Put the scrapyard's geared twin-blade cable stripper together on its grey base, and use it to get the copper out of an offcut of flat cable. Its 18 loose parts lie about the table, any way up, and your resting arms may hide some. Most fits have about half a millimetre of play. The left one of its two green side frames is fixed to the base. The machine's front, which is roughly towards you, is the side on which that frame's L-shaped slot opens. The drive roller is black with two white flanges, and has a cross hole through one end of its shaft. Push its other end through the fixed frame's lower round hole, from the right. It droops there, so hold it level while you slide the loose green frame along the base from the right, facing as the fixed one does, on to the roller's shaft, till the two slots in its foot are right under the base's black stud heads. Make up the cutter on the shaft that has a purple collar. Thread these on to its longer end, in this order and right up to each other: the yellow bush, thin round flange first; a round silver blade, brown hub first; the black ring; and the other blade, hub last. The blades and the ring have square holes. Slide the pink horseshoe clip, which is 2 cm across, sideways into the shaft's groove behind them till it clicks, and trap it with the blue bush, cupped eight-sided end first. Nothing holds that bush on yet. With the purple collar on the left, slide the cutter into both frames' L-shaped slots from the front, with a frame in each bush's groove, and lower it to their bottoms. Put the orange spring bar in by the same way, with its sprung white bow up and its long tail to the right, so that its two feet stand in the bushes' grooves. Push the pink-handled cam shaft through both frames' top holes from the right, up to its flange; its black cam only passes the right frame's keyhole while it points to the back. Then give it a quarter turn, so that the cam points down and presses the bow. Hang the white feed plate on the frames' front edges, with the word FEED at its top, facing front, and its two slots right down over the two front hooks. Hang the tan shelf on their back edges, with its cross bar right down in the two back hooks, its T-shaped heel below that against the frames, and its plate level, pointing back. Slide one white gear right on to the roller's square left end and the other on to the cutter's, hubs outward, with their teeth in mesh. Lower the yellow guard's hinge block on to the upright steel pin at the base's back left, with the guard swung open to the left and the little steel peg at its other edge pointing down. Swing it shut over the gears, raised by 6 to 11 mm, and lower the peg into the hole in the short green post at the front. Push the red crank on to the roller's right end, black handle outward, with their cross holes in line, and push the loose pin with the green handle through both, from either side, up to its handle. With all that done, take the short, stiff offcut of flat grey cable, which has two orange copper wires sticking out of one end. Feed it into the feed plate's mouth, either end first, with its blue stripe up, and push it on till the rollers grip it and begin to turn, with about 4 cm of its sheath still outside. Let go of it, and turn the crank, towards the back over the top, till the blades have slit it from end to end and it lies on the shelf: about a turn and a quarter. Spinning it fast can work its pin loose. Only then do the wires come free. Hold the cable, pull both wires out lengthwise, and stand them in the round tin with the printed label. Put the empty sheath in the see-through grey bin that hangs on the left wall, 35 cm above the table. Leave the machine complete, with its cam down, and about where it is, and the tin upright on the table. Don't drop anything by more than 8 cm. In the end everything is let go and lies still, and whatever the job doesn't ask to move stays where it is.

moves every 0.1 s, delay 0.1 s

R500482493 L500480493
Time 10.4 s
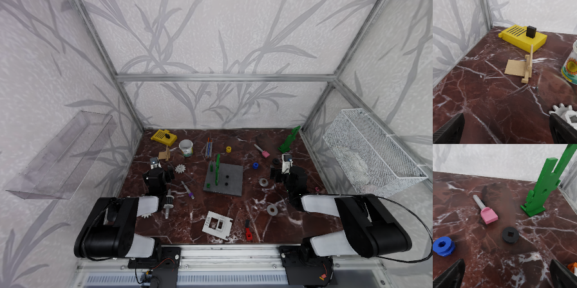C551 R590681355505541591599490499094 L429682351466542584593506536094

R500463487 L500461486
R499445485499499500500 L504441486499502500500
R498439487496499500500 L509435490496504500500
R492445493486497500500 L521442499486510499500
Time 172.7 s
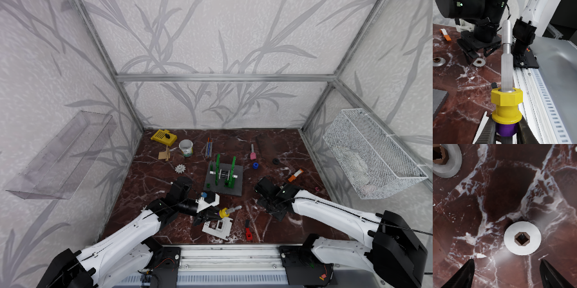C551 R567691304510597522575507434073 L510662287593535487494480402022

R514500491497501493500 L499505503500498502490
R514500491497501493500 L499504503
R513500492497500493500 L499504503
R511500494498500494500 L499504503
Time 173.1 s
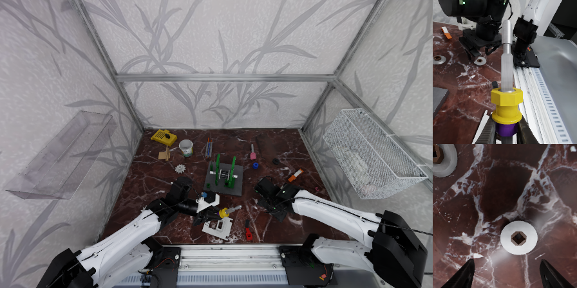C551 R569691302512597520575504434073 L510663288593536487494480402022

R508499496499500496500 L499504503
R506499498500500497500 L499504503
R505499499 L499504503
R504499499 L499503502
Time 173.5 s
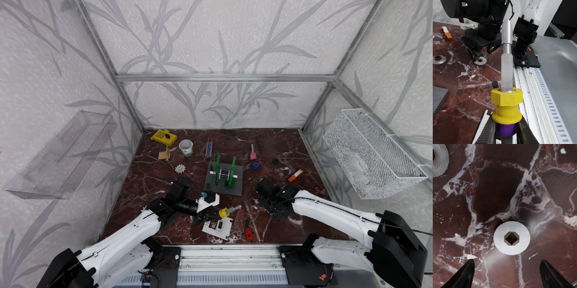C551 R570691302514597519575502434073 L510663288592536488495480402022

R504499499 L499502501
R504499499
R504499499
R504499499
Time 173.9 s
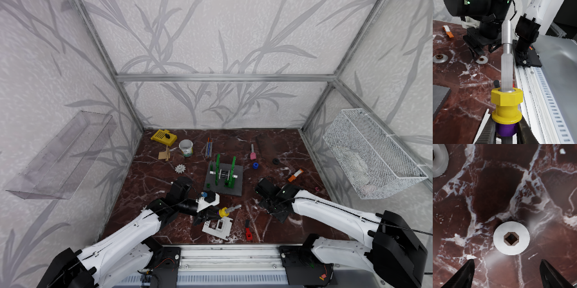C551 R570691301515597519575501434073 L509663288592537489496480402022

R503499500
R502499500
hold
hold
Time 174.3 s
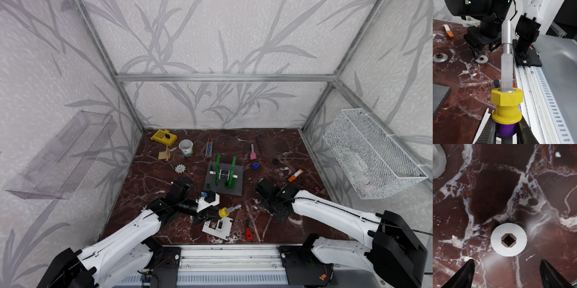C551 R571691301516597519575500434073 L509664288592537489496480402022

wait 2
R502507502500501500491
R504514504500501500491
R504518505500500500495
R502513507
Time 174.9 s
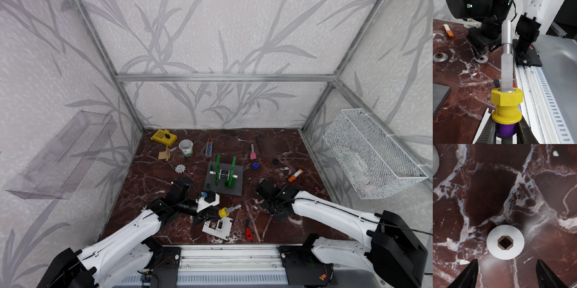C551 R573694301518597518574499433064 L509664288592537489496480402022

R499511508
R498510509
R500512507
R500511507
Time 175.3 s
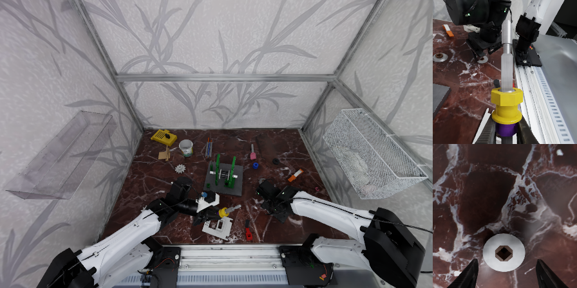C551 R573697302517597518574499433064 L509664288592537489496480402022

R499510507
R498510507
R499511506
R499508505
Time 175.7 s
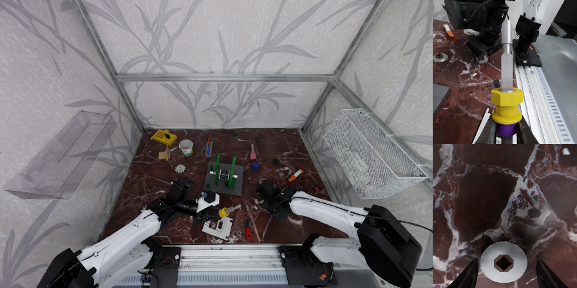C551 R574699303517597518574500433064 L509664288592537489496480402022

R498505505
R497503505
R498503504
R498503503
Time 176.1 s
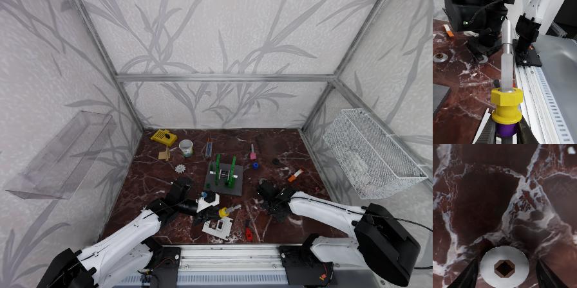C551 R574700303517597519574500433064 L509664288592537489496480402022

R499502503
R499502503
R499502503
R499503502
R499503502
R499502503
R499502503
R499502503
R498502502
R498502503
R498502502
R498502502
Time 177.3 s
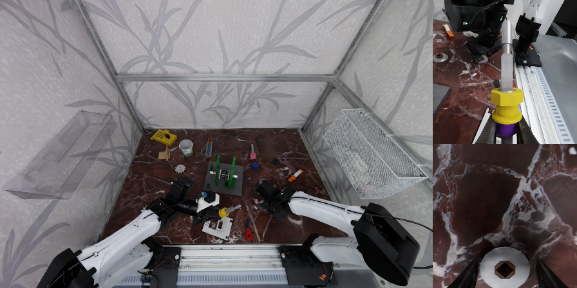C551 R574700303517597519574500433064 L509664288592537489496480402022

R498501502
R498501502
R499502502499499501476
R499502502499499501476
R498502502499499501488
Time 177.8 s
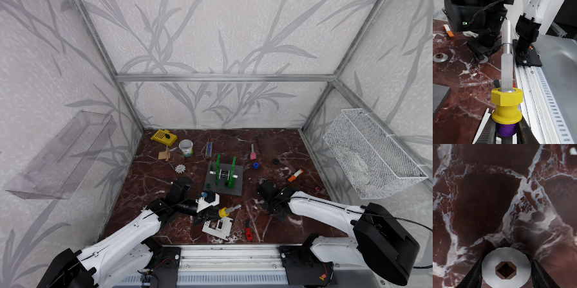C551 R574700303517597519574500433050 L509664288592537489496480402022

R497501501499499501491
R497501501499499501491
R497501501499499501491
R497501501
R497501501
R497501501
R497501501
R497501501
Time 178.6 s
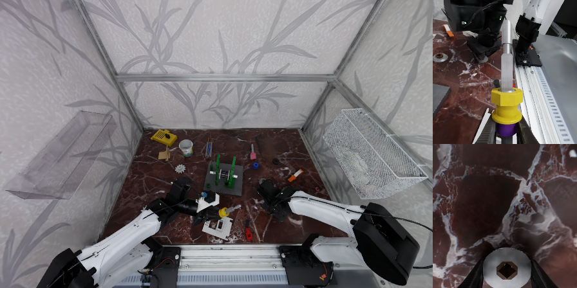C551 R574700303517597518575499434050 L509664288592537489496480402022

R497501501
R497501501
R497501501
R497501501
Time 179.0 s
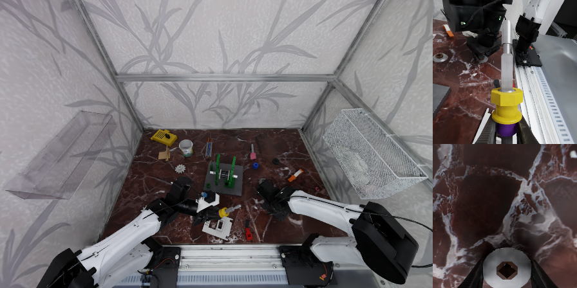C551 R574700304517597518575499434050 L509664288592537489496480402022

R498501500
R498501499
R498501499
R499501499
hold
R499501499
R499501499
R498501499
R499492499
R499482499
R498474500
R501468500
R503476498
R506486495
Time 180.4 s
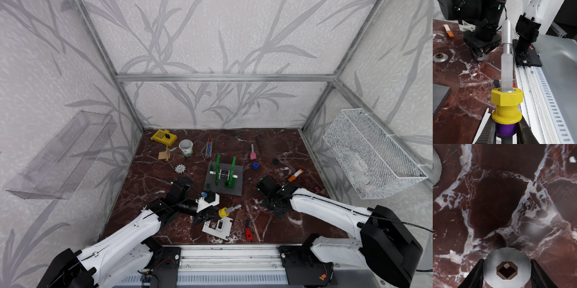C551 R572693305514597519575503434050 L509664288592537489496480402022

R507493494499501497490
R506494495
R504494497
R504494498
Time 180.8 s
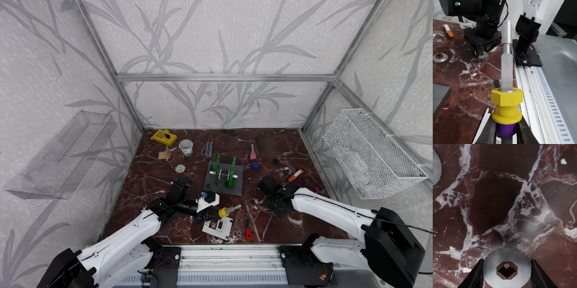C551 R572693304515597517575500434050 L509664288592537489496480402022

R503494499
R503494499
R503494499
R503494499
R503494499
R503494499
R502495501
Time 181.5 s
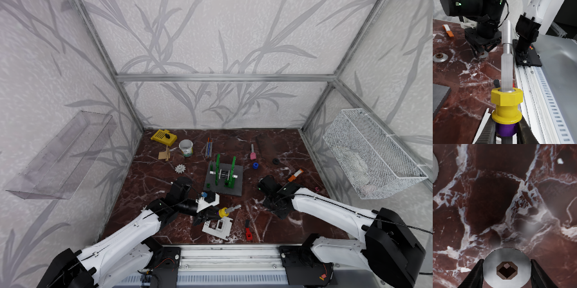C551 R573692303515597517575500433050 L509664288592537489496480402022

R502496502
R502498502
R501498502
R501498502
R501498502
R502498502
R501498502
R501498502
R501498502
R502498502
R491493503501494505490
R480487504501487510490
